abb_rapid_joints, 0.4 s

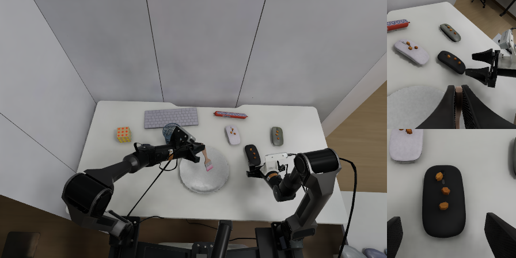R joints 11 108 -7 1 -60 -1, 289 -245 58, 77 16 -62, 20 -98 -1, 80. L joints -26 86 -38 70 -36 -75, 284 20 220, 37 -83 -42, -71 -54 45, 5. Camera -109 46 1029, 50 1 -86, 2 -100 0
T_ROB_R: MoveAbsJ [10.6,107.5,-7.1,1.1,-60.3,-1.0], vmax, fine, tool0;
T_ROB_R: g_MoveTo 79.8;
T_ROB_L: MoveAbsJ [-26.3,86.3,-38.3,69.7,-36.4,-75.3], vmax, fine, tool0;
T_ROB_L: g_MoveTo 5.4;

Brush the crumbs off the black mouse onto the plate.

T_ROB_R: MoveAbsJ [10.5,111.5,-9.7,0.8,-61.9,-1.4], vmax, fine, tool0;
T_ROB_R: g_MoveTo 79.4;
T_ROB_L: g_MoveTo 0.0;
